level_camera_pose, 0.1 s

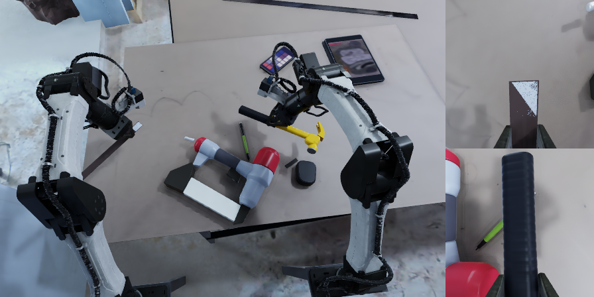R 143 678 411, -53 85 3, 50 29 82, 29. L -300 648 354, 20 97 10, 77 -10 -63, 21. Camera 791, -2 91 42, 100 2 0
R536670353447585503550529582029 L425662338520597510577490437021

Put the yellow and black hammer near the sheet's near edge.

R546670348447584494537530588000 L425662338520598510577490437000
